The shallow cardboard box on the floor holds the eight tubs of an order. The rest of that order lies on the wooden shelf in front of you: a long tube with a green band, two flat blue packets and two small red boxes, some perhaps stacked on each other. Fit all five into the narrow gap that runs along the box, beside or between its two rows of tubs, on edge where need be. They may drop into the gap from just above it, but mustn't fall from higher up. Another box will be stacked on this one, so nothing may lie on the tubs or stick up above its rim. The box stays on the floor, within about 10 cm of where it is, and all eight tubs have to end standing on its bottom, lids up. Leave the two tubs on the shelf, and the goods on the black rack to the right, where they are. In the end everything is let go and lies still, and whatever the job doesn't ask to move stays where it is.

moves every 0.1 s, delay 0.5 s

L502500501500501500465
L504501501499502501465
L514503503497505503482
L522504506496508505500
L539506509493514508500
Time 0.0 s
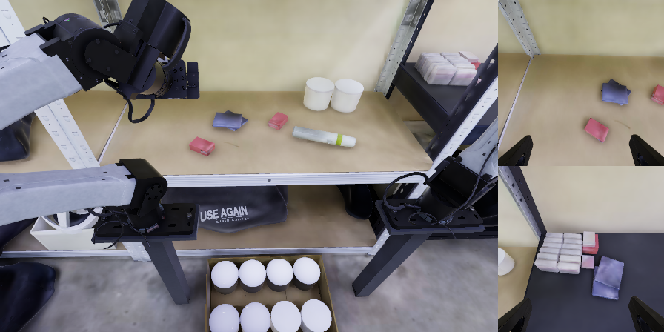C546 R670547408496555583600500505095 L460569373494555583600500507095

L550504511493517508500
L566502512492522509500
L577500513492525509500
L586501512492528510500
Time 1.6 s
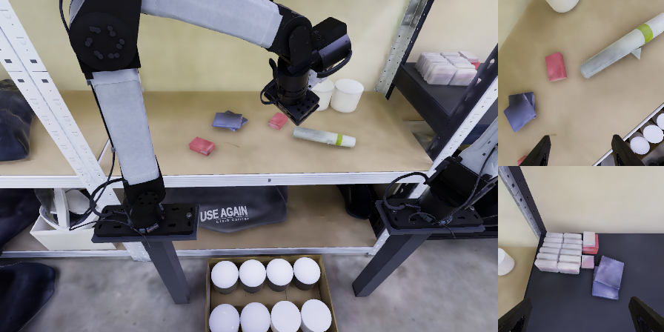C546 R670547408496555583600500505095 L533591381514587548562530428061

L494510532482542503500
L481518523481539501500
L484524512482538499500
L492528494484533499500
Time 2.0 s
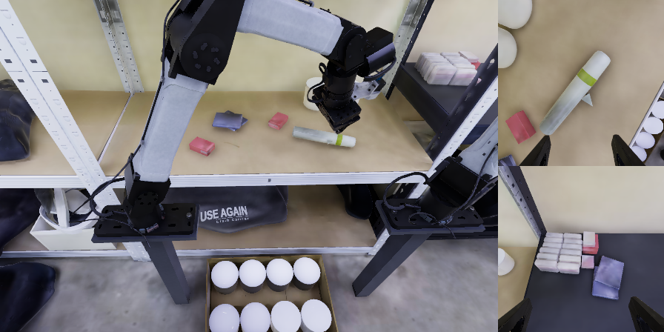C546 R670547408496555583600500505095 L557599386522592532529525408061

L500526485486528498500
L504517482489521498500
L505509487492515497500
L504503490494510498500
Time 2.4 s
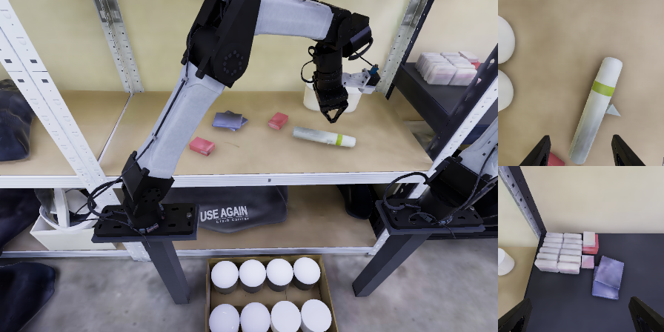C546 R670547408496555583600500505095 L553602402528595511499511401061

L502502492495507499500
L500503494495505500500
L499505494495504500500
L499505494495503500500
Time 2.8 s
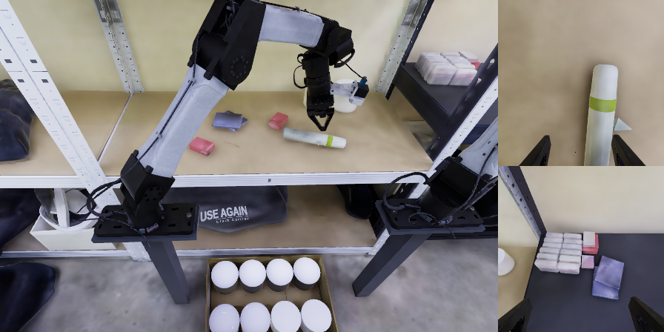C546 R670547408496555583600500505095 L553608400530595496479503402060

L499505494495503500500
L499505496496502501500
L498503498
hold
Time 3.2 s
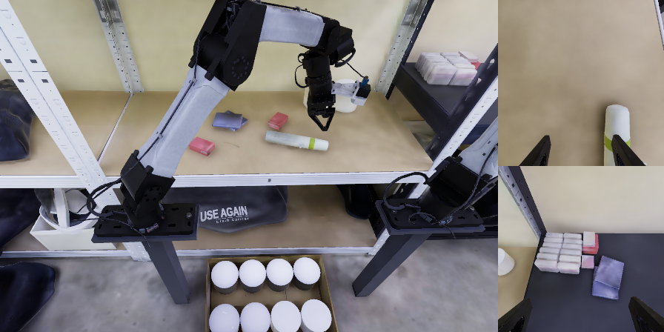C546 R670547408496555583600500505095 L554608400531595495475503403060

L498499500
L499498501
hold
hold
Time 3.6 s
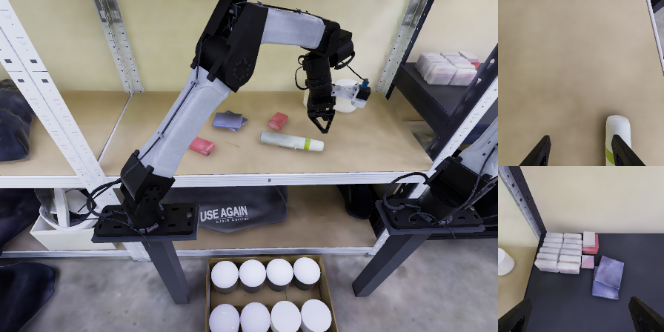C546 R670547408496555583600500505095 L554609398531595491473499404060

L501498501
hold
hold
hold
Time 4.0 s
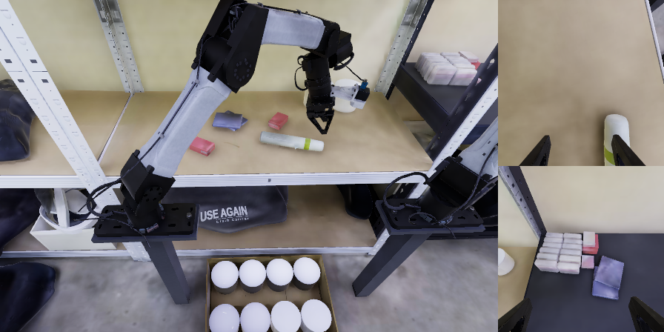C546 R670547408496555583600500505095 L554609398530595490473498404060

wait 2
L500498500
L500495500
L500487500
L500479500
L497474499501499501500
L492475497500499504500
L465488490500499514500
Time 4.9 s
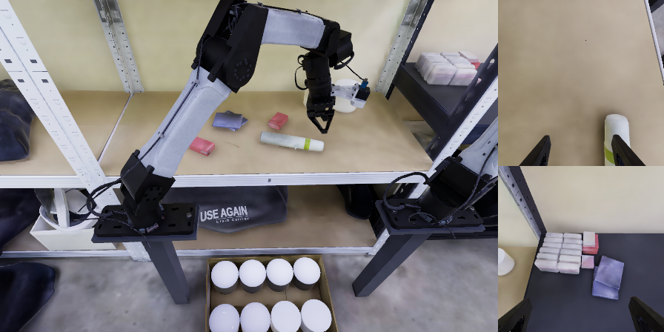C546 R670547408496555583600500505095 L554609398530595490473499404060

L441497486501498523500
L422508484502498531500
L415501488505499534500
L437501496508500523500
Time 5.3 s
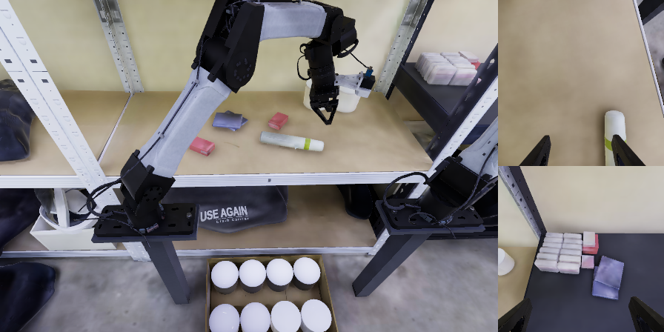C546 R670547408496555583600500505095 L555600399532594492473501404060

L456509499509501514500
L472512500509501506500
L486510505510501501500
L496501509511501497500
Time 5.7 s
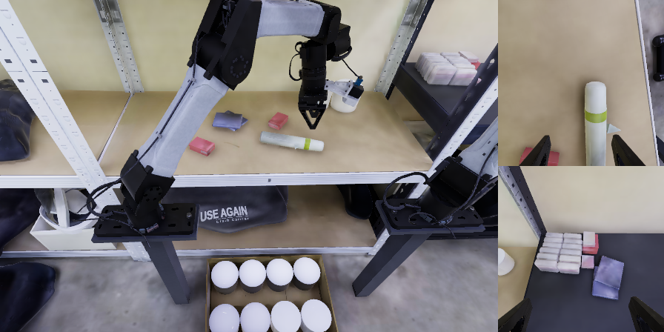C546 R670547408496555583600500505095 L539604394508599489475491404060

L500494510510501496500
L500489508509501497500
L498488506507501498500
L496489504506501499500
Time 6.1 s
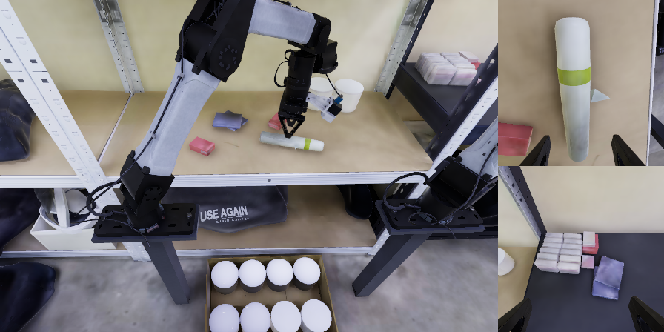C546 R670547408496555583600500505095 L528610391494599490476489403060

L495489503506501499500
L495489503506501499500
L497489503505501499500
L499493503503501499500
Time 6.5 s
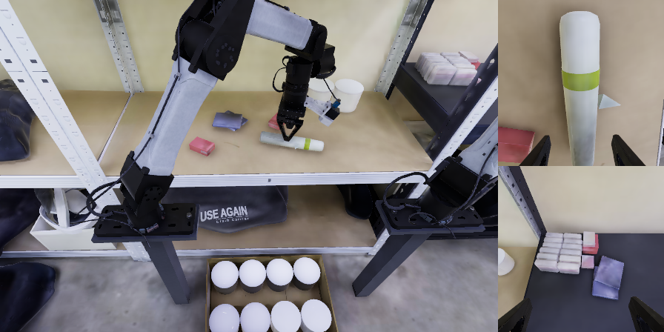C546 R670547408496555583600500505095 L529611393497600494476494403060

hold
L499503499
L499503499
L500502499
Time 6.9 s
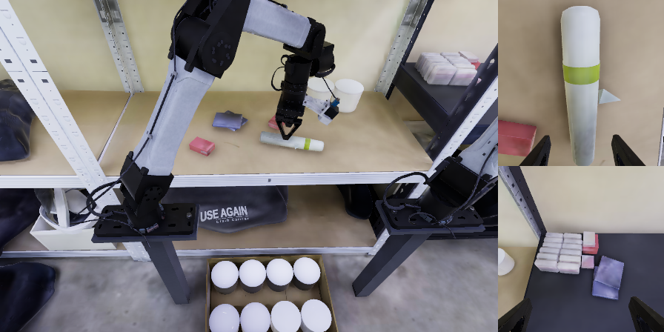C546 R670547408496555583600500505095 L528609393498600498476498403060

L500502499
L500502499
L500502499
L500502499
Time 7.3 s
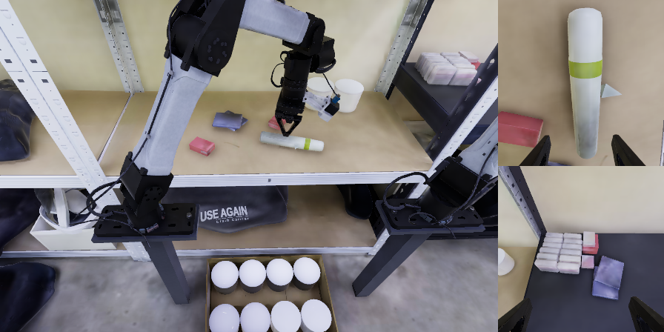C546 R670547408496555583600500505095 L527608394498600500475499403060

L500502499
L500502499
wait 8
L499503498500499501500
L499505497500498501500
L499511495500497501500
L500515495500495500500
L502519497501495499500
L504520499502496498500
L507519501502497498500
L508518501502498498500
L508515501502499498500
L506515499
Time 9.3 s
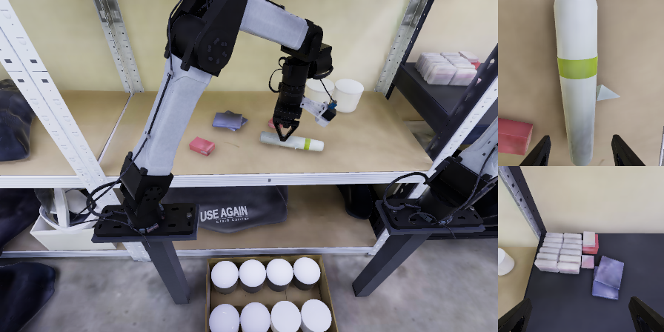C546 R670547408496555583600500505095 L525613392496600497477497403060

L505512499
L505509499
L504508498
L503509497
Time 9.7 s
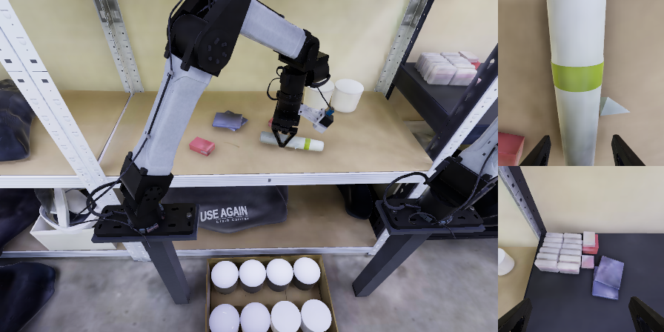C546 R670547408496555583600500505095 L526617392498600499478499403060

L503509497
L502508497
L501505498
hold
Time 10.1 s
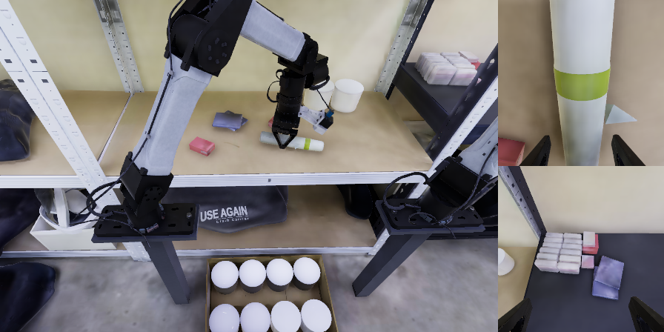C546 R670547408496555583600500505095 L526618393499600500478500403060

hold
hold
L500499500500500500495
L500499500500500500495
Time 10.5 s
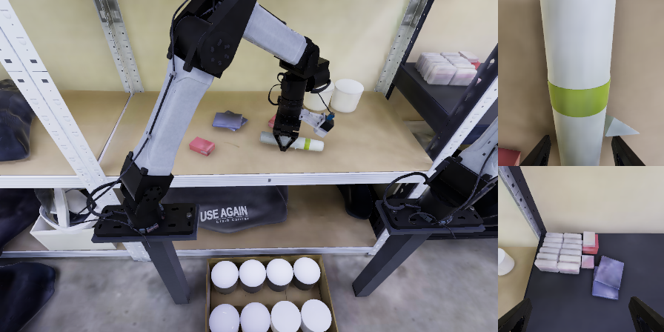C546 R670547408496555583600500505095 L527620392498600499478499403060

L500499500500500500490
L500499500500500500490
L500499500500500500490
L500499500500500500490
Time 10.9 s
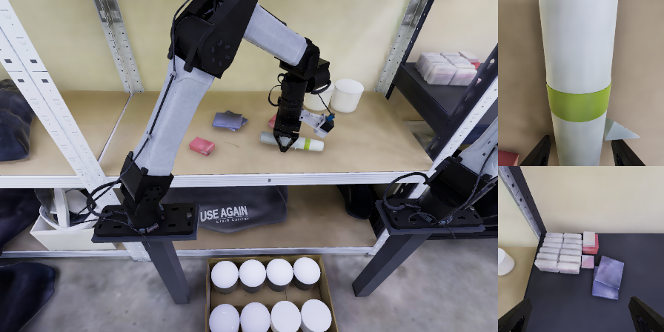C546 R670547408496555583600500505095 L527620392498600499478499402058

L500499500500500500490
L500499500500500500490
L500499500500500500490
L500499500500500500490
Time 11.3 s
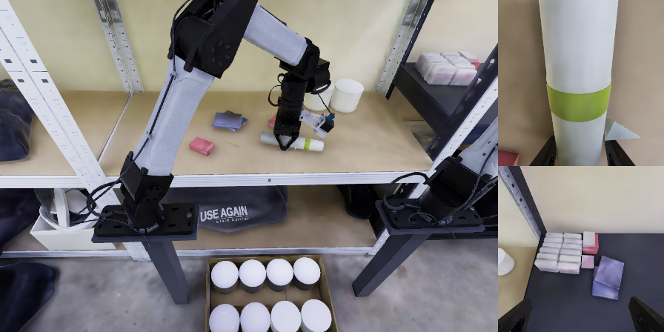C546 R670547408496555583600500505095 L527620392498600499479499402045

L500499500500500500490
L500499500500500500495
L500499500500500500495
L500497500500500500495
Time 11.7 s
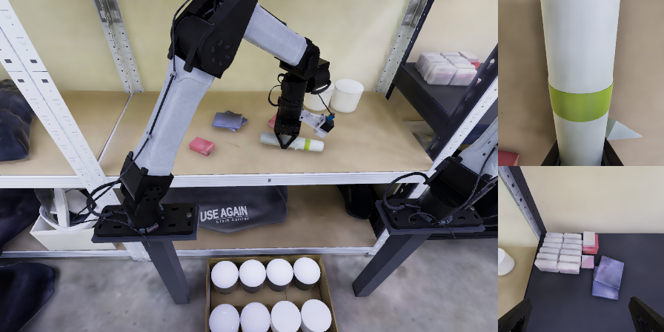C546 R670547408496555583600500505095 L527620392498600499479499402033

L500495500500500500505
L500486500
L500477500
L503464498499499501500
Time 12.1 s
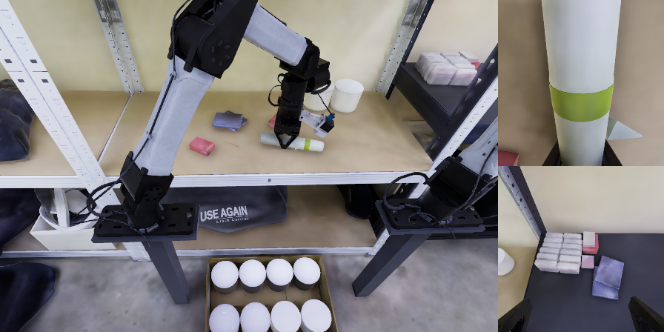C546 R670547408496555583600500505095 L527620392498600499479499402032

L507454497498499502500
L517452477497498503500
L522458456494497505500
L519476431493496508500
L516488418493494509500
L508500415495492508500
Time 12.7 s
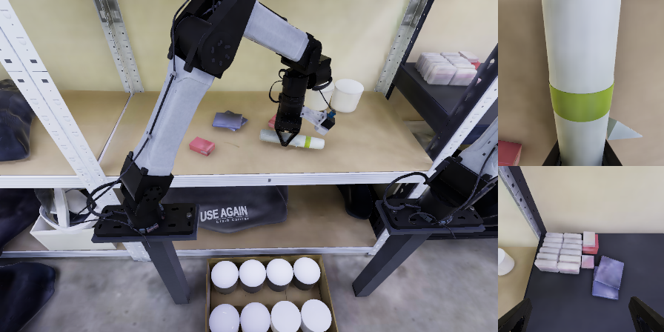C546 R670547408496555583600500505095 L528614392497600499479498402032

L503507418497490505500
L498521428498489503500
L505526439501489497500
L511537454502489493500
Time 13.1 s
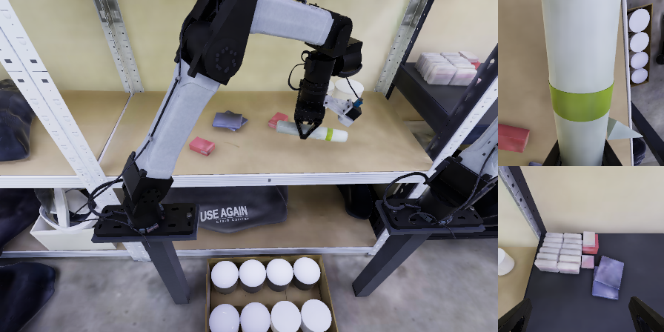C546 R670547408496555583600500505095 L539604376494600498478496402032

L515547461502489491500
L516556470502490490500
L517566474501490491500
L516577479500491493500
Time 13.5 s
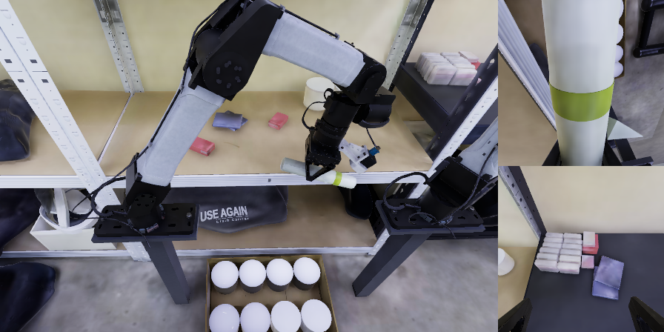C546 R670547408496555583600500505095 L537615350480598495483491402032

L515582482499491494500
L516582485498492493500
L517579486498493492500
L517579486498493491500
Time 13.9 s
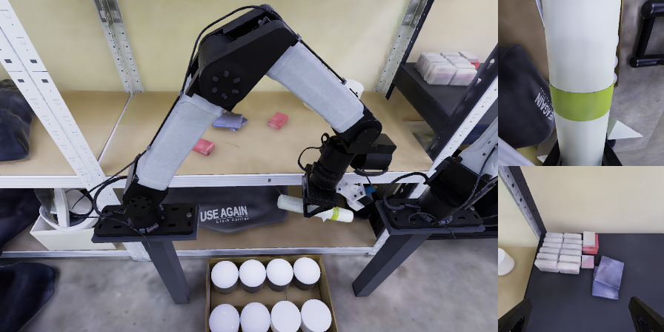C546 R670547408496555583600500505095 L537632338483598497489495401032

L515579486498493491500
L516576485499493490500
L520572486499494489500
L524562486501494487500
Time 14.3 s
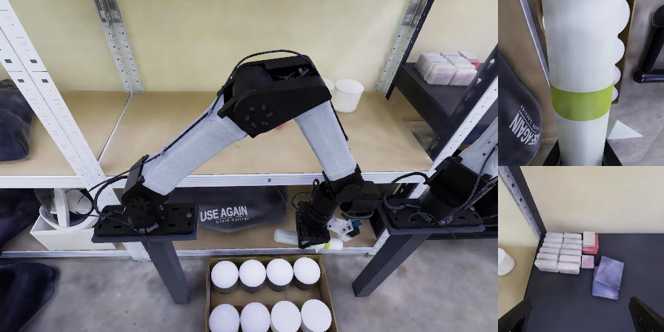C546 R670547408496555583600500505095 L536659333482598496496496400032

L524554487501494486500
L521541491503494487500
L520532495504494489500
L519520499504495491500
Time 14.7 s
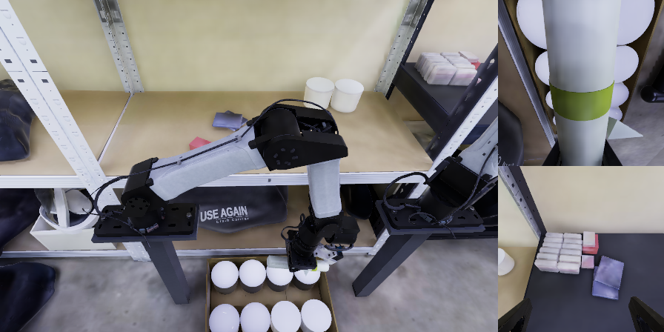C546 R670547408496555583600500505095 L533686328483598496501496400032

L520511502503496492500
L517504504503497493500
L514501504502498494500
L511501503502499496500
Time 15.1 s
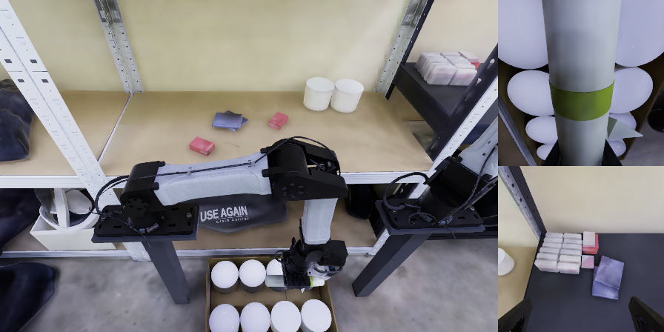C546 R670547408496555583600500505095 L533703324490599497505497400032

L509501503502500497500
L508501503502500497500
L507501503
L505501502
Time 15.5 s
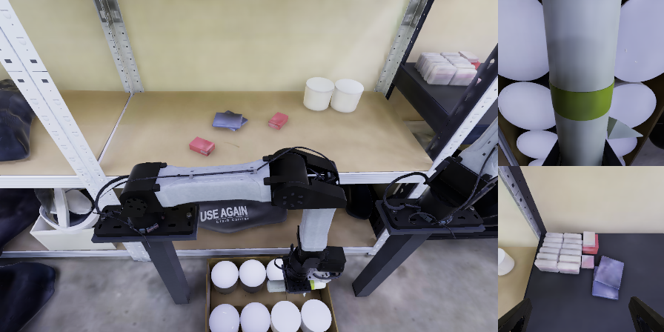C546 R670547408496555583600500505095 L536706324494600498508499400032

L503501501
hold
hold
hold
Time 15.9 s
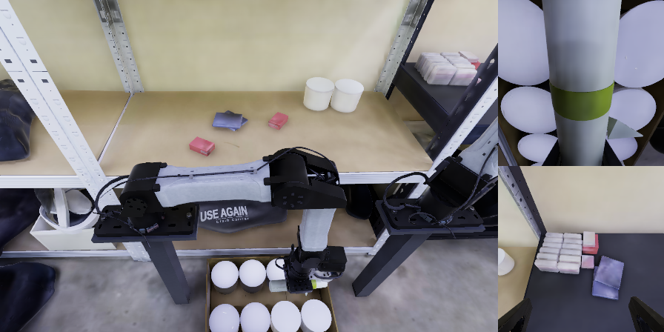C546 R670547408496555583600500505095 L537706324496600499508500400032

hold
L500502500
L500504500500501499500
L500509499
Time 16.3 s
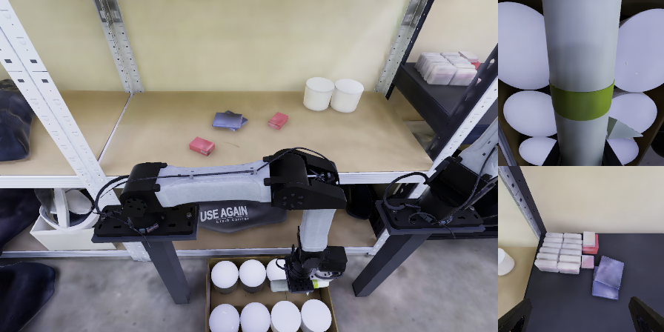C546 R670547408496555583600500505095 L538706325497600500508500400032

L500514499500502498500
L501520499
L501522499
L502521499
L501519499
L502513499
L501508499
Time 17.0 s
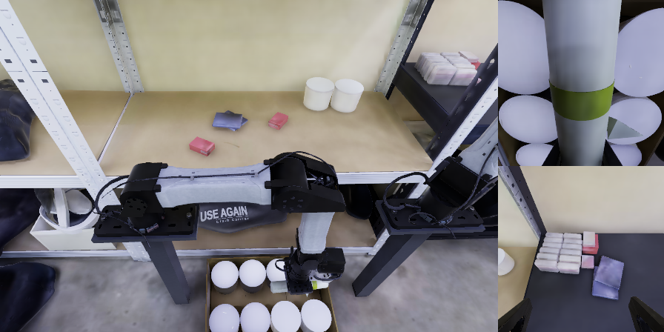C546 R670547408496555583600500505095 L538710325499600500508500400032

L502503499
L502501499
L502500499
hold
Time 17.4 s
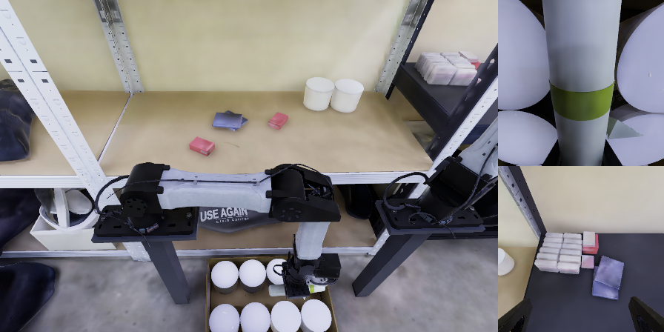C546 R670547408496555583600500505095 L537717325499600500508500400032

hold
hold
L500500499500502500514
L500500500500502500512
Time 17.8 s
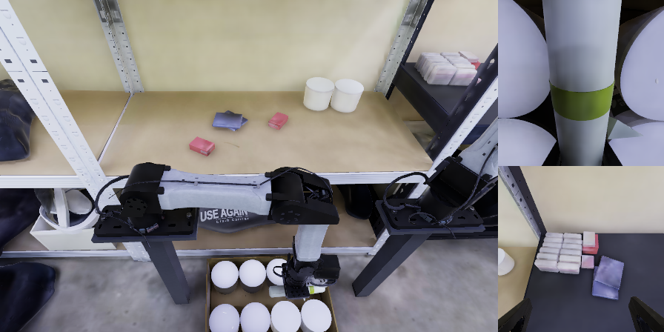C546 R670547408496555583600500505095 L538718325499600500508500400032

L500500500500502500508
hold
hold
hold
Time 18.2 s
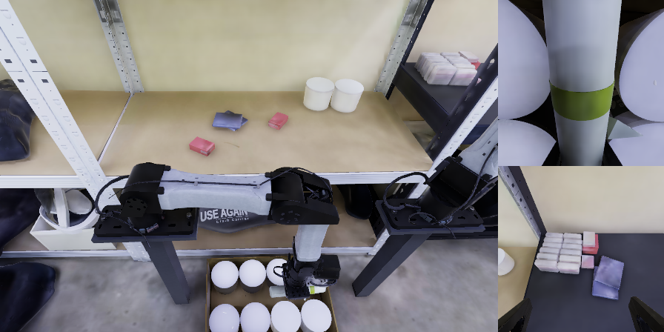C546 R670547408496555583600500505095 L538718324500600500508500400036

L500497500
L500495500
L499486500
L499477500
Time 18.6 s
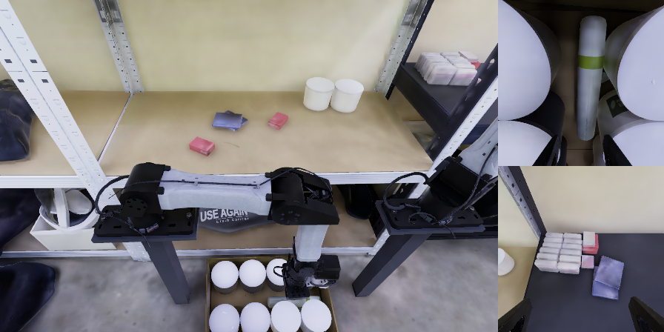C546 R670547408496555583600500505095 L538718324500600500506500400044

L500458501499498501500
L508440503498496500500
L513421508497491500540
L512411512496487500540
L499407515497483503526
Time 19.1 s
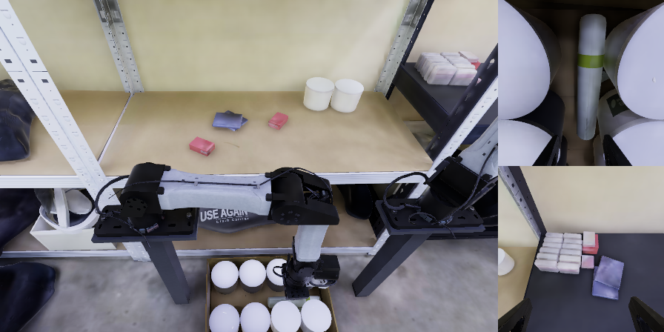C546 R670547408496555583600500505095 L536718324498600500506500400044

L486407517497480505507
L474409513498480507500
L468410510498480508500
L466410509499479507500
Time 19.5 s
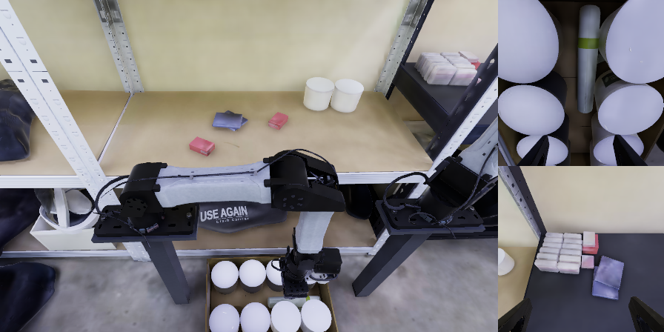C546 R670547408496555583600500505095 L536701325498600500508500400083

L463410510499479507500
L458411512500479507500
L454413512500478507500
L448416513500478507500
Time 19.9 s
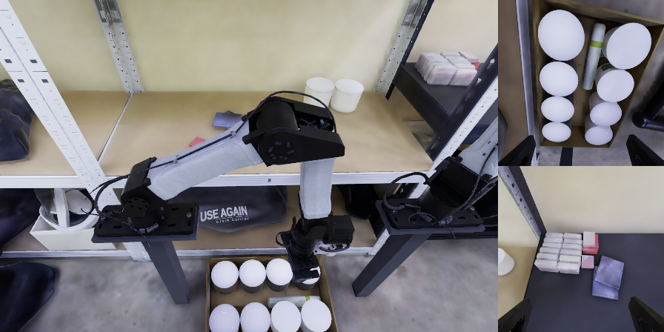C546 R670547408496555583600500505095 L534673329496600500522501403089

L444418515501478508500
L439422520501479508500
L435425524502479508500
L429434533502479507500
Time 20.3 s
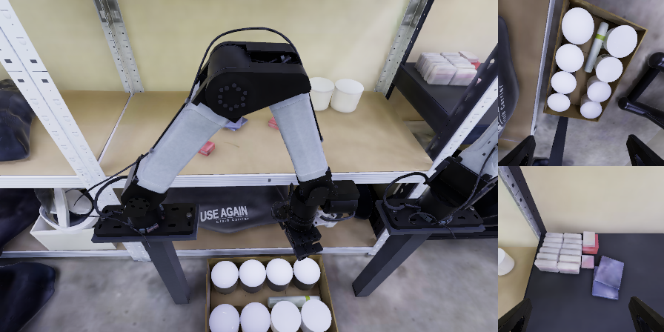C546 R670547408496555583600500505095 L529646332497600500538501407089

L425441539502479507500
L424456548502480507500
L425468552502483506500
L429480553502487505500
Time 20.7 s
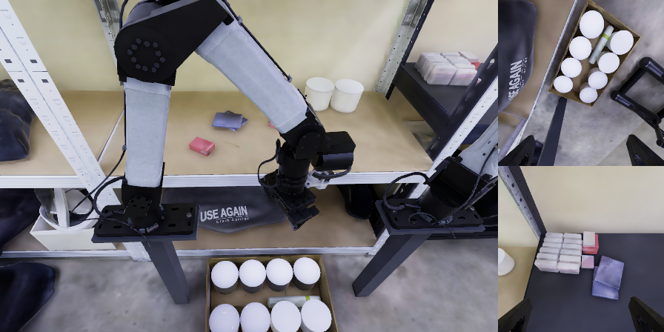C546 R670547408496555583600500505095 L519620338499600501553501415089

L434485551502490502500
L439491547502492500500
L443495544503493499500
L451502538503494497500
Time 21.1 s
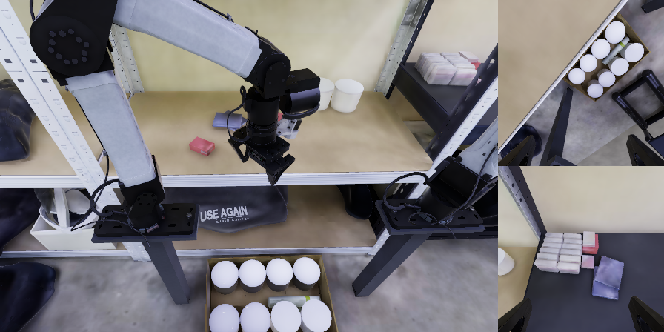C546 R670547408496555583600500505095 L502604355499600504573503431090

L459507535504495495500
L472513526503497493500
L482517519502498493500
L495517510501499493500
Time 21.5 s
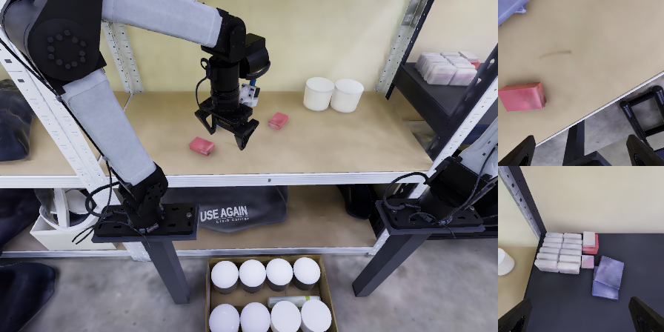C546 R670547408496555583600500505095 L484601374497600506583505445090

L501513504501500493500
L503507501501500493500
L502504499500499494500
L501503498500499495500
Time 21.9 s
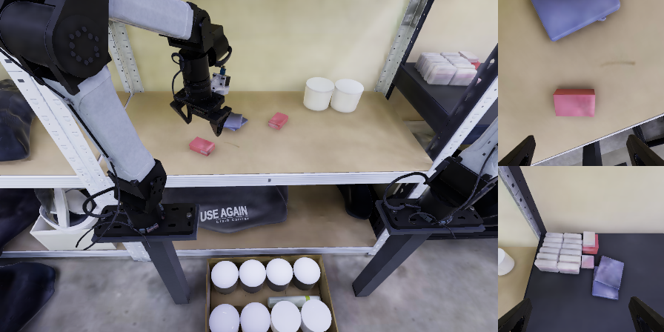C546 R670547408496555583600500505095 L471604384499600509587505452090

L501503496499499496500
L501503495499498497500
L500502495499498497500
L500501496499498497500
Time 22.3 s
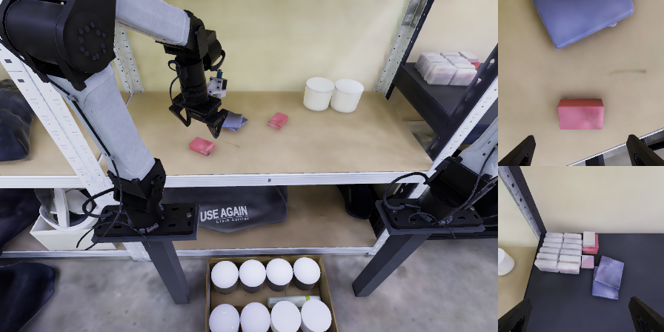C546 R670547408496555583600500505095 L471607386502599510587503451090

L500499498500498497500
L501498500
L501497500
L501497501
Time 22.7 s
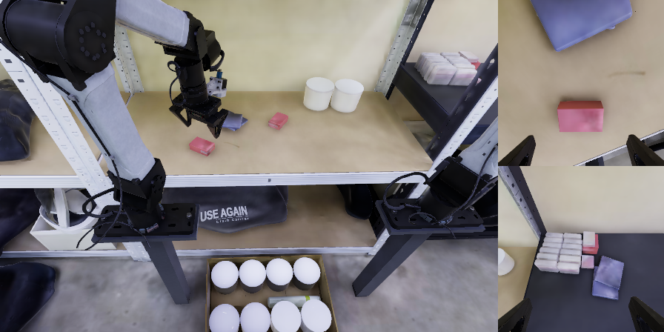C546 R670547408496555583600500505095 L471607385503600509587502451090

L500497501
L500498501
hold
hold
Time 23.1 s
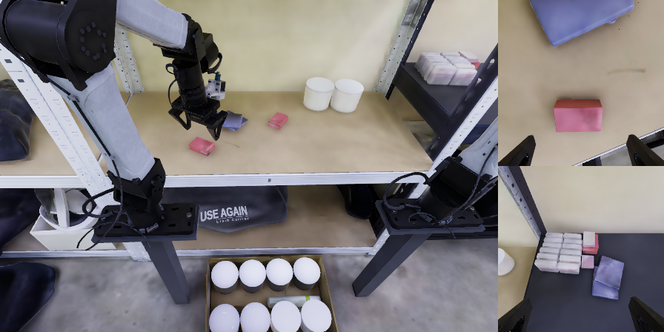C546 R670547408496555583600500505095 L471608385505600508588500452090

hold
L499502500
L498504499
L496510499500498501500
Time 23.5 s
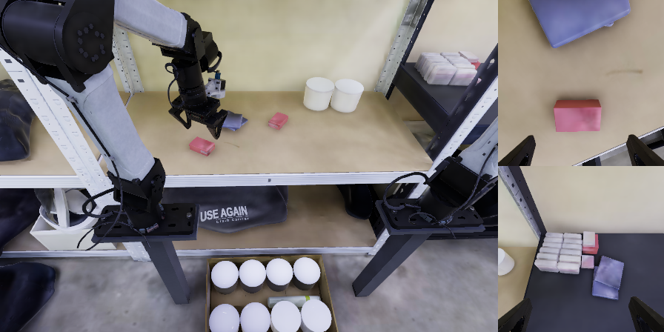C546 R670547408496555583600500505095 L471607385506599509588500452090

L495514499
L496519501
L498523503
L499524504
L499524504
L499520504
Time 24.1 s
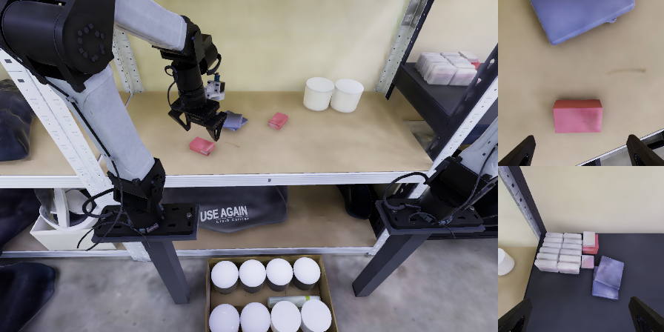C546 R670547408496555583600500505095 L470610384505599509588499453090

L499516504
L499511504
L499509502
L498508500
